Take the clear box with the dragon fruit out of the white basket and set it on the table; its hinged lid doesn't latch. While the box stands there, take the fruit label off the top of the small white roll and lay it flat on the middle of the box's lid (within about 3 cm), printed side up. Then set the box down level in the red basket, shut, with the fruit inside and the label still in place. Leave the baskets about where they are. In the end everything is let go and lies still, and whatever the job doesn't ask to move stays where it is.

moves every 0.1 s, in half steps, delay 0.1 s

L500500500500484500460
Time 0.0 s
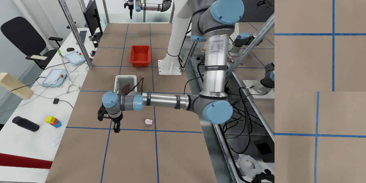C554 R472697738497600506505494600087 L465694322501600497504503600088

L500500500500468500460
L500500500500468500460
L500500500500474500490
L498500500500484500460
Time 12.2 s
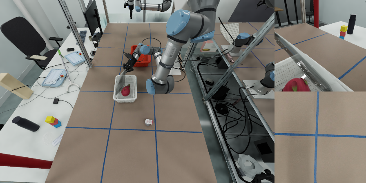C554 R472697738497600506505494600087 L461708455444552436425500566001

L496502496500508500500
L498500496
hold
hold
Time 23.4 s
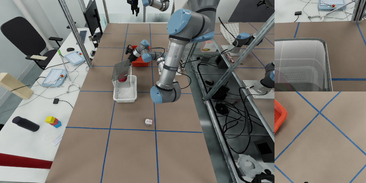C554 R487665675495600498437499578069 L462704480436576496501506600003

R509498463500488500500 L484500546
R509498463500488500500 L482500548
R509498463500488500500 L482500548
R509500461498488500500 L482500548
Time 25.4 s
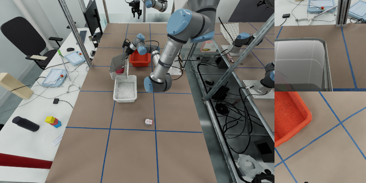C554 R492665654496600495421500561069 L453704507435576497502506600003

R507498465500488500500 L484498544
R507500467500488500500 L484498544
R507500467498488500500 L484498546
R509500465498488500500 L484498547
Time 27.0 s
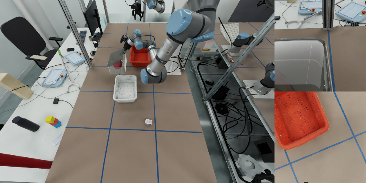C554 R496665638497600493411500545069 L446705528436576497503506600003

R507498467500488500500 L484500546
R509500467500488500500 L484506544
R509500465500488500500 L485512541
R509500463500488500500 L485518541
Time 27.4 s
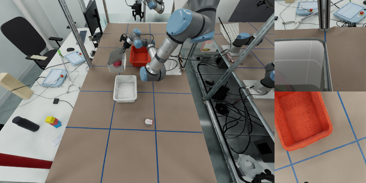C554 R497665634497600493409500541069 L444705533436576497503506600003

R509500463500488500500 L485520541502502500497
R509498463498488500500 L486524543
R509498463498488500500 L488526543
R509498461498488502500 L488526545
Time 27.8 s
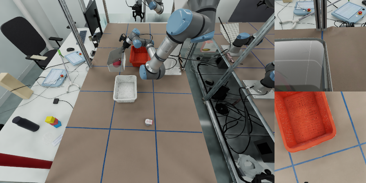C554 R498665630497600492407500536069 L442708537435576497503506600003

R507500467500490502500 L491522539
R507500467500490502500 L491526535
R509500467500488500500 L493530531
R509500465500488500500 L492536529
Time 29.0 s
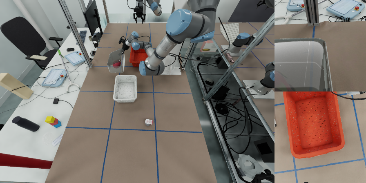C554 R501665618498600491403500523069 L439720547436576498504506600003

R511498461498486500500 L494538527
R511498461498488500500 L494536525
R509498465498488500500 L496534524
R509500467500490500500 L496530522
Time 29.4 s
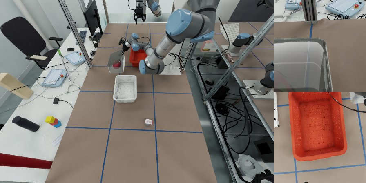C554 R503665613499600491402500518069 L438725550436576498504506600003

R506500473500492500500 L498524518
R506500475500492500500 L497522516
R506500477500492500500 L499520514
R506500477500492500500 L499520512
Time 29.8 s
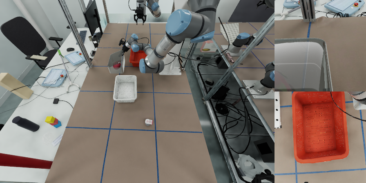C554 R503665610499600490401500514069 L438729551436576498504506600003

R506500477500492500500 L499520510
R504500480500492500500 L499518510
R504500482500494500500 L499516508
R505500484500494500500 L501514508
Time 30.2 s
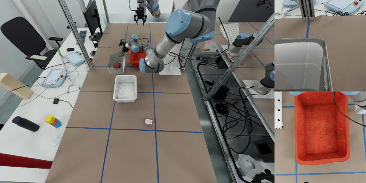C554 R504665607499600490401500511069 L437731552436576498504506600003

R503500484 L501514508
R503500486500496500500 L501512508
R503500486 L501512508
R503500490500496500500 L501508508
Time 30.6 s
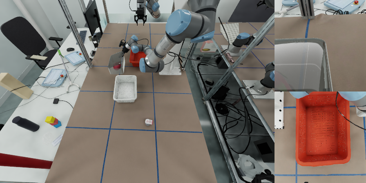C554 R504665605499600490400500509069 L437733552436576498504506600003

R503500490 L501508508
R501500490 L501506508
R501500490500496500500 L500506506
R501500490 L500504506
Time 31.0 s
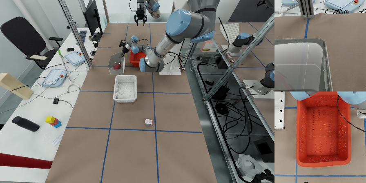C554 R505665604499600490400500508069 L437734553436576498504506600003

R501500492 L500504506
R503500492500496500500 L500504506
R503500492 L502504506
R503500492 L502504506
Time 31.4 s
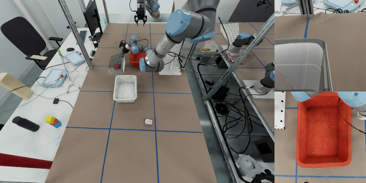C554 R505665603500600490400500507069 L437735553436576498504506600003

R501500490498496500500 L502504506
R501500490 L500504506
R501500492 L500504504
R501500492 L500504504
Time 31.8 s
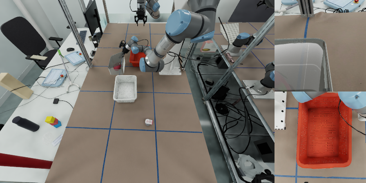C554 R505665602500599490400500505069 L437735553436576498504506600003

R501500494 L500502504
R502500496 L502502504
L502500504
L502500504
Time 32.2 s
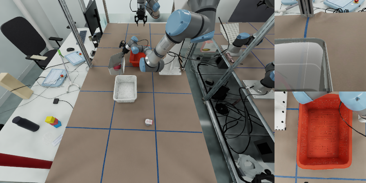C554 R505665602500599489400500505069 L437736553435576498504506600003

L502500504
L502500504
L500500504
hold
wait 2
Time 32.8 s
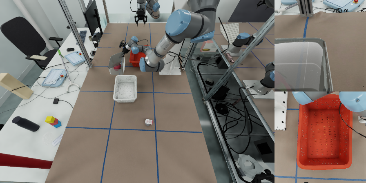C554 R505665602500599489400500505069 L437736553436576498504505600003

hold
hold
R494504499 L500500498500500500519
R490508497 L500500498500500500519
R481514494498500500500 L500500498500500500519
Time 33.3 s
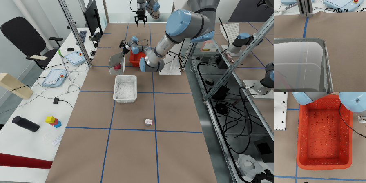C554 R505665602500599489400500505069 L437736554436576498504505600003

R473518490 L500500498500500500519
R469520489494500500500 L504488500504500500512
R467522489 L508478499510500499500
R469520491 L510476499512500499500
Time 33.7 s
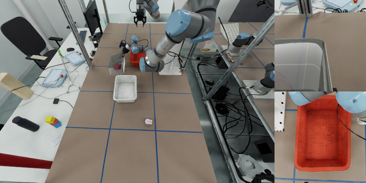C554 R503667600500599488400500504069 L438735554436577499504505600022

R471518492496500500500 L514470495510500499500
R473518492 L518466495506500500500
R473518492496500500500 L522464494
R477516494 L519470492
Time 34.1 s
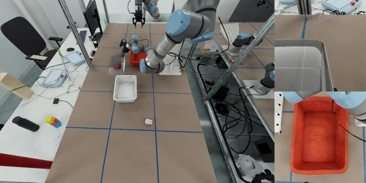C554 R499669599500599486400500504069 L439732554436577502504500600022

R479516494496500500500 L525474492
R479514494 L534478493
R477516494496502500500 L538478493
R479514494 L536482493
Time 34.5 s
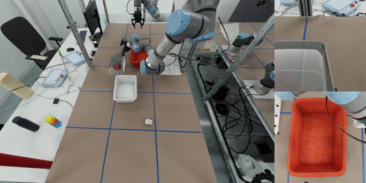C554 R497671598499599485400500504069 L442728553436577503504500600022

R477514494496502500500 L538486493
R477514494 L542492493
R477514494496500500500 L546496492
R480514496 L544498492
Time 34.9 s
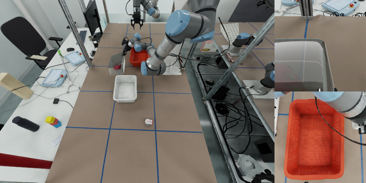C554 R494672597499599483400500504069 L447726553436577503504500600022

R477516494 L545504490
R475516494496500500500 L545508490
R473518492 L545512490
R479514494 L538512493
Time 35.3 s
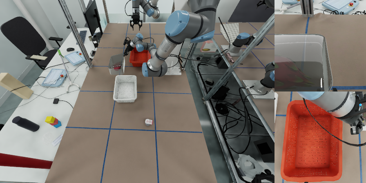C554 R492674596499598482400500504069 L452726552436577503504500600022

R477516494496500500500 L538514493
R475516492494500500500 L538516495
R475516492 L536516495
R471520490 L540510495
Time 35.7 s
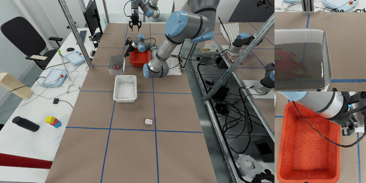C554 R489676595499598480400500504069 L457727551436577503504500600022

R467522491494502500500 L542502497
R471518492 L534498497
R473516492 L528486498500500500538
R477514492 L520476496500500500538
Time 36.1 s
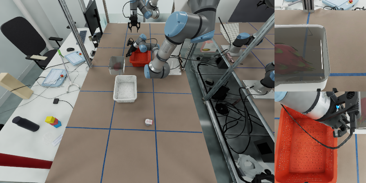C554 R486678594499598478400500504069 L461727551436577503504500600022

R477514492496500500500 L516466497500500500538
R477512492 L512460497500500500538
R481510494 L510468497500500500528
R484508495 L511470489500500500513
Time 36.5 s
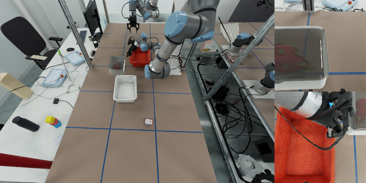C554 R483680593499597477400500504069 L463723551436577503504500600054

R486508495 L512474481
R486508495498500500500 L514474473498500498500
R484508495 L515474467
R484508495496500500500 L517474464498500496500
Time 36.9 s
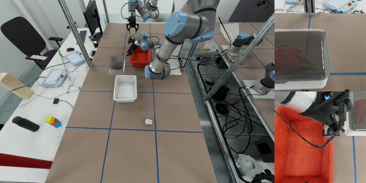C554 R482681592499597476400500504069 L464720550436577503504500600060

R484508495 L517474464
R486508495 L515482461500502496500
R486508495 L515488459
R488506495 L512494455500502496500
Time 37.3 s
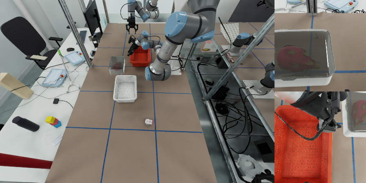C554 R480682591499597475400500504069 L467717546437578503505500600060

R488506495 L512498451
R488506495498502500500 L512500451498502496500
R488506497 L512502449498500494500
R488506497 L512502449
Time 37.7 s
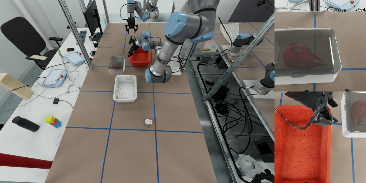C554 R479683591499597475400500504069 L468716540439579503506500600060

R488506497496500500500 L512502451
R488506497 L512502451498502496500
R488506495 L512502451500502496500
R488506497 L512502451
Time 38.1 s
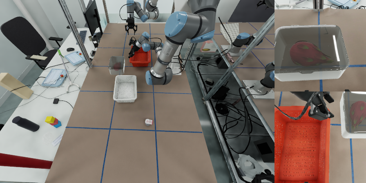C554 R477684590499596473400500504069 L470716535440580503506500600060

R488506497 L512502449500502494500
R488506497 L512500449
R488506495 L514500451
R488506495498500500500 L514500449498500496500
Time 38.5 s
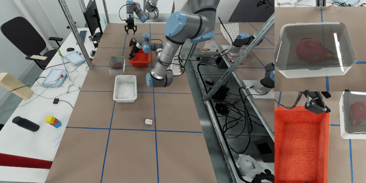C554 R476685590499596473400500504069 L472716529442581504507500600060

R488506495 L512502451498500496500
R488506497 L512502451498500496500
R488506497 L512502451498502494500
R488506497498502500500 L512502451
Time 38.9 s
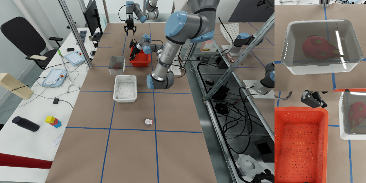C554 R475686589499596472400500504069 L474716523443582503507501600060

R488506497 L512502451
R488506495496500500500 L512502451500502496500
R486506495 L514502449
R486506495 L514500449500500496500
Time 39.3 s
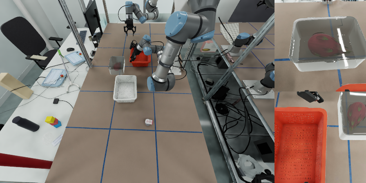C554 R474687589499596471400500504069 L475717518445583503508501600060

R488504497 L512500451500500496500
R488504497 L512500453498500494500
R488504497 L512502451
R488506497498502500500 L512502451498502494500
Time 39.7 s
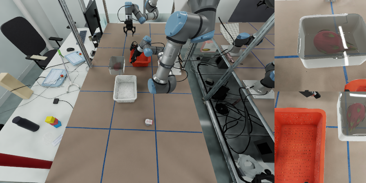C554 R472688588499596471400500504069 L477717512446584504508501600060

R488506497 L512502451
R488506495 L514502451
R488506495 L514500451500502496500
R488506495498500500500 L514500451
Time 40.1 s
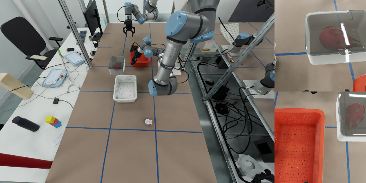C554 R471689588499595470400500504069 L479717506448585503509501600060

R488506497 L512500451500502496500
R488506497 L512500451
R488506497498500500500 L512500451500502494500
R488506497 L512500451
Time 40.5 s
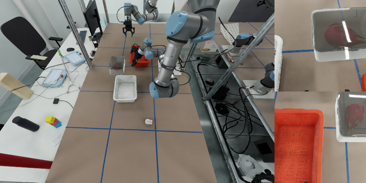C554 R470689587499595470400500504069 L481717501449586504509501600060

R488506495 L512500451
R486506495496500500500 L512502451498500496500
R486506495 L514502451498500496500
R486506497 L514502451498500496500
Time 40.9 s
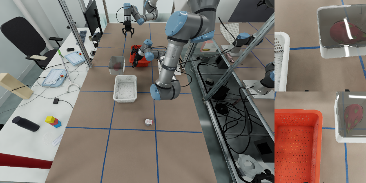C554 R469690587499595469400500504069 L482717495451587504510501599060

R488504497 L512500453500502496500
R488504497 L512500453500502496500
R488504497 L512500453500502496500
R488506497 L512500453500502494500
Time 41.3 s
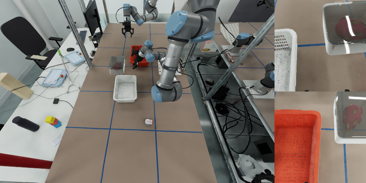C554 R467691586499595468400500504069 L484717489453588504510502599060

R488506497498500500500 L514500451
R488506495 L514500451
R488506495 L514500451500500496500
R488506495496500502500 L514500451500500496500
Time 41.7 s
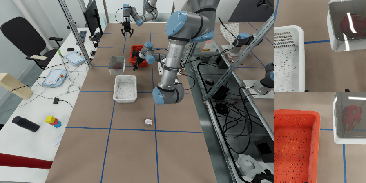C554 R466692586499595467400501504069 L486717484455589504511501599060

R488506497 L512500453500500496500
R488506497 L512502453498502496500
R488506497 L512502453498502496500
R488506497 L512502453498502496500
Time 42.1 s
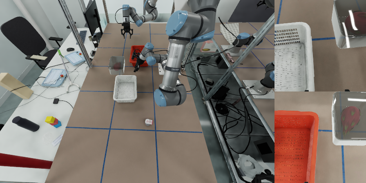C554 R465693585499594466400500504069 L488717478456590504511501599060

R488506497 L512500451500502496500
R488506497498502500500 L514500451500502494500
R488506497 L514500451
R488506497 L514500451
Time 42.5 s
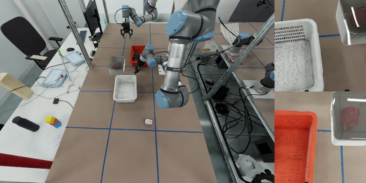C554 R463694585498594466400500504069 L489718473458591504512502599060

R488506497 L512500453500500496500
R488506495 L512500453500500496500
R488506495498500500500 L512500453
R486506495 L512500453498502496500
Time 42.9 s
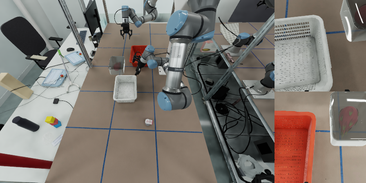C554 R462695584498594465400500505069 L491718467460591504513501599060

R488506495 L514502451498502496500
R486506497 L514502451498502494500
R488504497496500500500 L514502451
R488504497 L514500451
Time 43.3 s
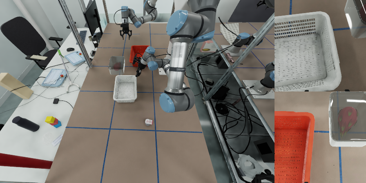C554 R461695584498594465400500504069 L493718461461592503513502599060

R488504497 L512500453500500496500
R488506497 L512500453500502496500
R488506497 L512500453
R488506497 L514500451500502496500
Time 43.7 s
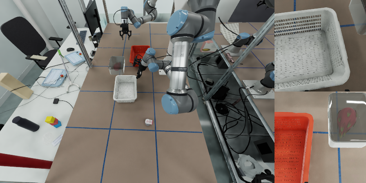C554 R460696583498593463400500504069 L494718456463593503514502599060

R488506495 L514500451500502496500
R488506495498500500500 L514500451500500494500
R486506495 L514500451
R488506495 L514502451500500494500
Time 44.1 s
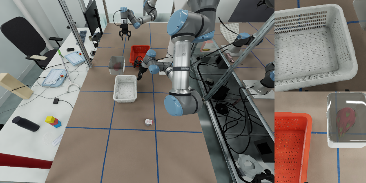C554 R458697583498593463400500504069 L496718450465594504515502599060

R488504497 L512502453
R488504497498500500500 L512502453498502496500
R488504497 L512500451
R486506497 L514500451498502496500
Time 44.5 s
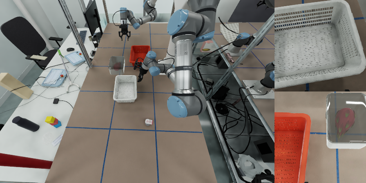C554 R457698582499593463400500504069 L498718445467594503515502599060

R486506497496500500500 L514500451
R486506497 L514500451500502494500
R488506497 L514500451
R488504495 L514500451
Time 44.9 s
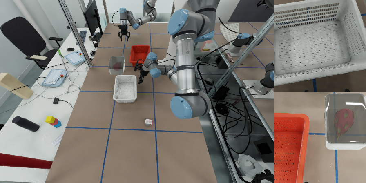C554 R456699582499592462400500504069 L500718439469595503516502599060

R488504495 L514500453500502496500
R488504495 L514502453
R488506497 L514502451500502496500
R488506497498502500500 L514502451500500496500
